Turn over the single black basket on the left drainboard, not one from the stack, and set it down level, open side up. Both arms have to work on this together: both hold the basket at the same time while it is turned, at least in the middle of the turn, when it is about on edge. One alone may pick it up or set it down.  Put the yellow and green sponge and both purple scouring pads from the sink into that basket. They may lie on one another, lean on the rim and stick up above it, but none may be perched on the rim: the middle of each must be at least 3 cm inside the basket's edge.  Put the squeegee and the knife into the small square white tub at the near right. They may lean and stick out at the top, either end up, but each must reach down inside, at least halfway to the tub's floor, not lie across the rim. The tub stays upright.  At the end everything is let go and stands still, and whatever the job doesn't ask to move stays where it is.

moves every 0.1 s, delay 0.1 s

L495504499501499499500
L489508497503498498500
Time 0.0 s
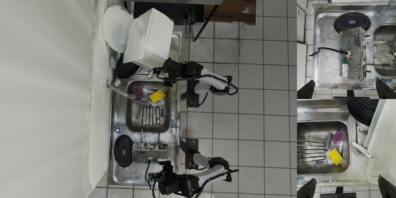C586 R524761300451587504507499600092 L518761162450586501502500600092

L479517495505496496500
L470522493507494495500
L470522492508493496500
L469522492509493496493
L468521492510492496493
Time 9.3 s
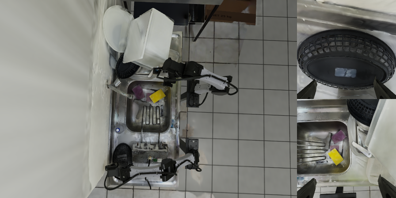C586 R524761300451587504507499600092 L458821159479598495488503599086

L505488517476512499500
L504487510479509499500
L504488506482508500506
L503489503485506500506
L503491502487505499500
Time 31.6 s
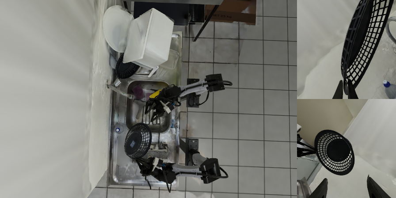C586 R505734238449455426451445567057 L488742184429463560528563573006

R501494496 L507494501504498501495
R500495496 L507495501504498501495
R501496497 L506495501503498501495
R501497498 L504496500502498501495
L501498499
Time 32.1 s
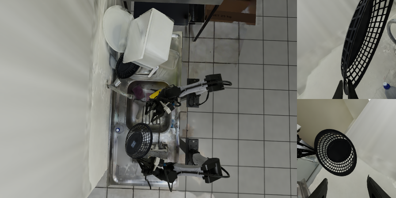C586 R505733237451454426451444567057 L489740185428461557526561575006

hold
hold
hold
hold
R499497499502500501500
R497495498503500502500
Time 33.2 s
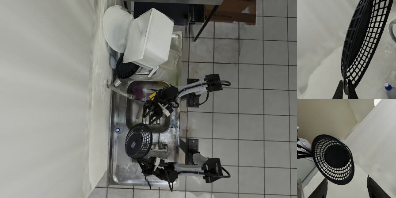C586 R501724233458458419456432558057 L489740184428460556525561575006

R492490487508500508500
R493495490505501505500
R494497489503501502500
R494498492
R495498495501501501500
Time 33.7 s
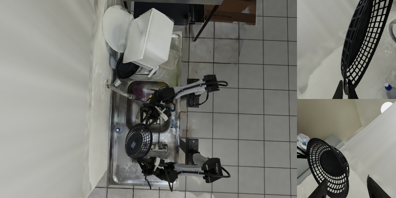C586 R499720229462461416461425553057 L489740184428460556525561575006

R494499497
R493500495
R493499494
R493499495
R494500499500503499495
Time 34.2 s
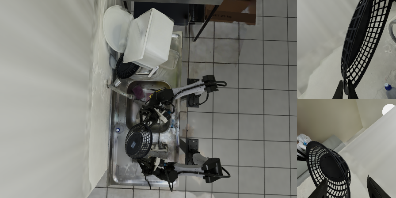C586 R498719226463461416461424552057 L489740184428460556525561575006

R494501501500503499495
R495501502500503499490
R496501502499502499490
R496501502499502499490
R496501502499502499490
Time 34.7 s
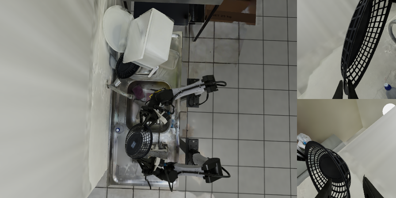C586 R498719225462461416461424552043 L489740185428460557525561575006

R497502501500502499490
R498502501500501499490
R499502500500500500490
R500501500500500500490
R500501500500500500490
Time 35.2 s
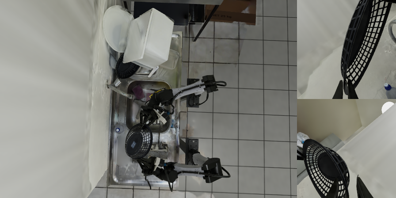C586 R497719226461461417462424553023 L489740185428460557525561575006

R500501500500500500490
R500501500500500500491
R501501500500500500493
R500501501500500500495
R500501501500500500495
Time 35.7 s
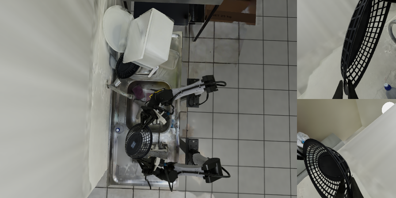C586 R497719226461461417462424553008 L489740185428460557525561575006

R500501501500500500495
R500501501500500499495 L500500500500500500524
R500501501500500499505 L500501500500500500524
L500501500500500500515
hold
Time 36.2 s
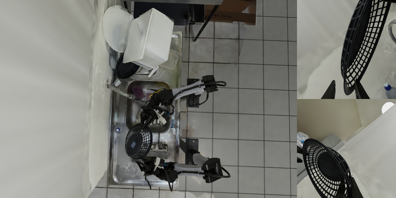C586 R497719226461461417462424553007 L489740185428460557525561575028

R501502500499500499500
R502504499498501498500
R504508499496502495500
R507508498494503493500
R509502498493503495500
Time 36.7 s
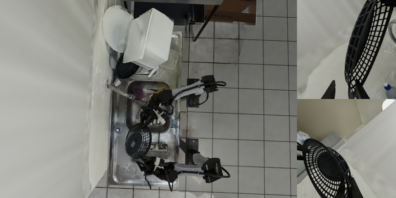C586 R496723225458462417460426554007 L489740185428460557526561575029

R510496499493503496500
R509495500493503496500
R509498500493503496500
R508498500494503496500
R507498500494503496500
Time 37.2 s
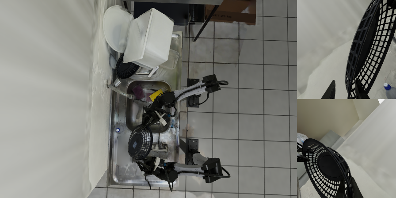C586 R498726224452461421456433560007 L489740185428460557526561575029

R507496501495502497500
R507495501496502498500 L500500500500500500481
R506494501497501500500 L500500500500500500481
R507493500 L500500500500500500483
R506494501 L500500498501500500492
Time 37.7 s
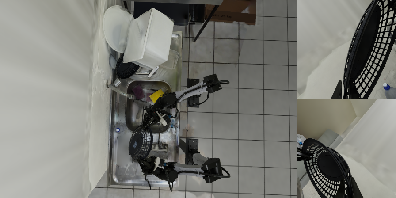C586 R499727224449460424455437564007 L489740185428460557526561575008

R506493501 L500500499501500499495
R506493502
R506493502
R505493501
R505493501
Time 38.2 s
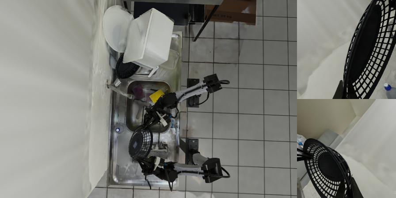C586 R499727224448460425455438564007 L489740185428460557525561575006

R504493501
R504494500
R503495500
R502496500
R502496500
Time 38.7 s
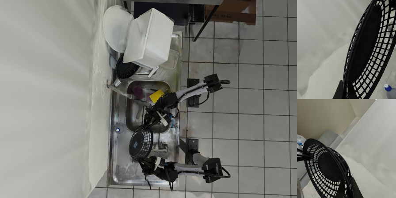C586 R499727224448459425456438564007 L490740185429459557525561575006

R502497500
R502497500
R501497500
R501497500
R501498500
R501498500
R501498500
R501498500
R501498500
R501498500
R501498500
R501498500
R501498500
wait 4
R500499500500500498500 L501503500500500498496
R500500500501500496500 L501505501501500496496
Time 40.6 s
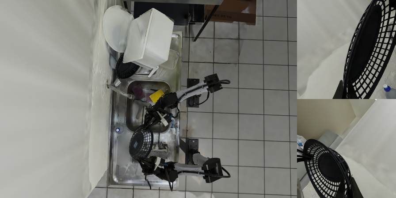C586 R500727224448459425455438564007 L490740185428460557526561575006

R500501501503500491500 L504511502503500491496
R499502501504499487500 L507515502504499487496
R499501501505499484500 L511516503505499484496
R500501501505499483500 L512515504506498483496
R500501501505499482500 L513516504506498482496
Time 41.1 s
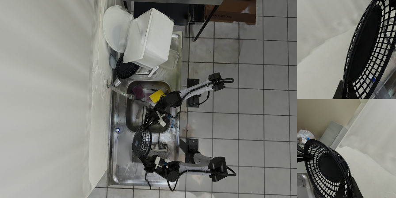C586 R499730224441475423443445561007 L492747187422473556538549578006

R499503502505499482500 L512517503505498482496
R497505501504499482500 L512517503505497482496
R496507501504499481500 L511517503504497481496
R496508502504499481500 L511517503504497481496
R495507502503499482500 L510514503503497482496
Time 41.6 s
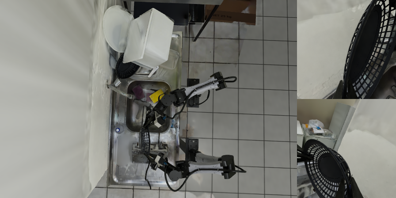C586 R499735225437503422427462557007 L499757189416496555552527581006

R492507501503498482500 L509511502502497483496
R490510501502498481500 L508511502502497482496
R489513501502499480500 L508511502501497482496
R490515501502499480500 L509511502500497482496
R490516501501499480500 L509510501500497482496
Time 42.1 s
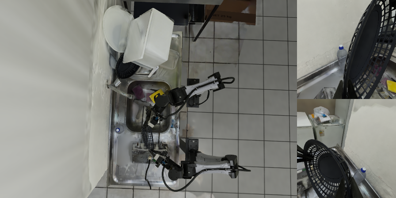C586 R499742226442527423419484556007 L506764192419520555557503582006

R490518502501498480500 L509510501499497482496
R490521502500498479500 L509511501499498482496
R490523503500499478500 L508512501498498481496
R490525503500499479500 L506512501498498482496
R490523503499499481500 L505510501497498484496
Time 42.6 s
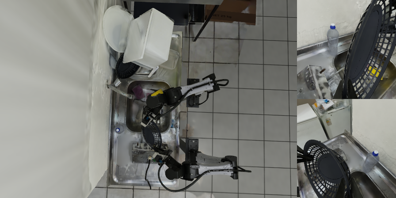C586 R499750228454547425418509556007 L513771194430543557555481582006

R491519502499499485500 L503507500497498488496
R491517502499499487500 L501505499496499491496
R492515502498499489500 L500504499496499493496
R492515501498498490500 L500504498496499494496
R493515501498498490500 L500504498496499494496
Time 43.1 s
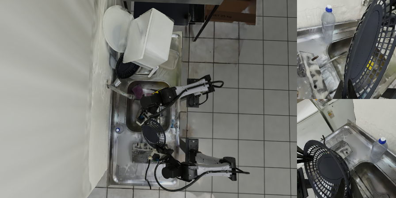C586 R498756229463556426421523557007 L516774195439555558550470581006

R493514501498498492500 L499503498496499495496
R493513501498499492500 L499503498495499496496
R494514501499498492500 L500503498495499496496
R493512500499498493529 L499503498495499497496
R493510500498498495529 L496502497495499500496
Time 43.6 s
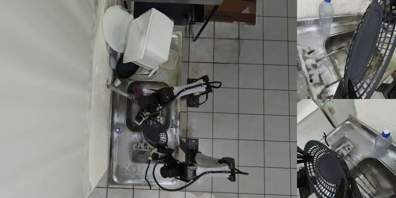C586 R498758229467558426424530557013 L518776196446561557546464581006

R494514500499498495516 L492496497496500504496
R496523500501498493500 L494489499497501507496
R495524500501499493500 L495489500498502507496
R495524501502499493500 L495489500498502507496
R495524501502499493500 L495489501498502507496
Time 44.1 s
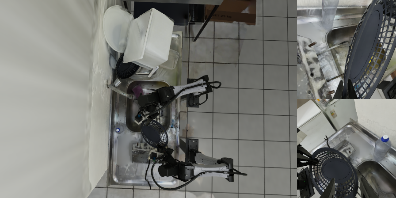C586 R497755229467555424423530556035 L518780195448566555542464583006

R497521500502499494500 L496489501498502506496
R500514500501499497500 L498490501499501505496
R502507500 L498491500499501504496
R502504500 L499493500500501503496
L499495500
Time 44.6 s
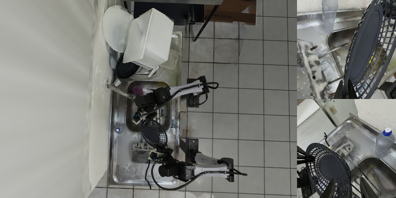C586 R496761229470558424425534556035 L517778195446564554545467583006

L500498500
hold
hold
hold
hold
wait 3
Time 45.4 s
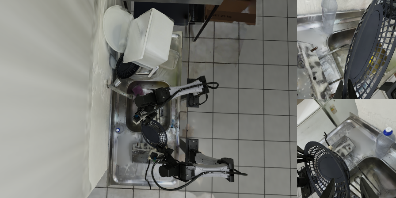C586 R496761229471558424424534556035 L517777195446564554546468583006

hold
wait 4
R502495505
R504491510
R509487523501500500500
R513481531502500501500
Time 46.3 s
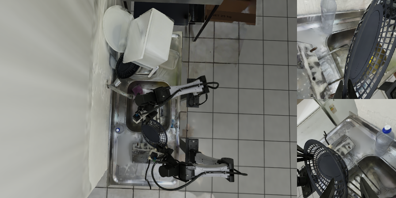C586 R498762233472560425426537557035 L517777195446564555546468583006

R510477526501499504500
R509488523503499506511
R511504523505499503511
R514519527508500500505
R509519519507500499500
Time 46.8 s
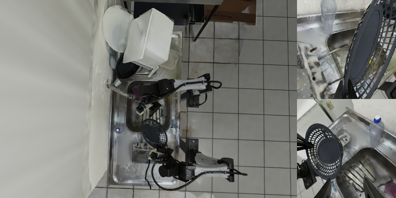C586 R502760244470563428427534559046 L517777195446564555546468583006

R508523520508500498510 L501501501500499499496
R510528523509501497510 L502503502501498497496
R513533529511502496505 L502504502501497496496
R509524521509501498500 L502505502501498496496
R509524522510501498509 L504509503501496494496
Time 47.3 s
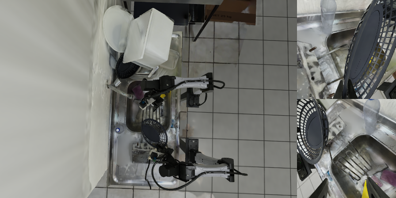C586 R507770252472570434429531563055 L517777196446564555545466583006

R510529524511502497509 L506513504502495491496
R512535529512502496505 L508517505503493488496
R508526521509502497500 L506517503502494489496
R507527520510501497508 L508522503502493486496
R507531520511501497508 L511527504503492483496
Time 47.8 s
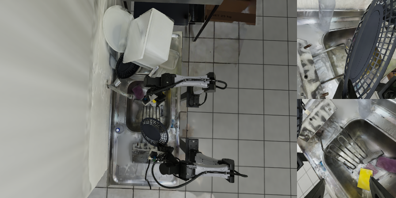C586 R511781261474578443433528568066 L518777198448564556540460583006

R508538524512502496500 L513531506504491481496
R506528519510502497500 L512529503502492483496
R505529517511502497507 L512528503502492483496
R505533517512502497507 L512528504502492482496
R507541519513503495500 L514532506503491480496
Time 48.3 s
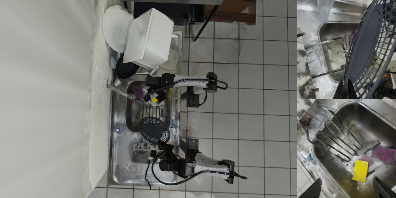C586 R513793267476584452435522573077 L521781201453568557528451582006

R506532515510502495500 L512529503502493483496
R505531515511503495507 L512530502502492482496
R504535516511503496507 L512530504502492481496
R507544518513503494500 L514533506503491479496
R506533514510503494500 L512530503501493482496
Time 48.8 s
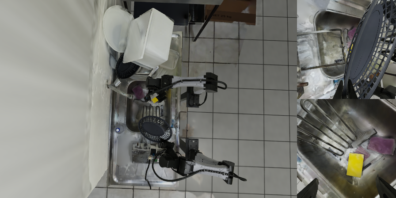C586 R515808272478591464438515577085 L525786205460571558513442580006

R506534513510503494505 L512530503501492482496
R505539513511503494505 L513530504502492482496
R509548514512504491500 L515533505503491479496
R509538511509504491500 L512528503501493483496
R509538508509504492500 L511526504502494484496
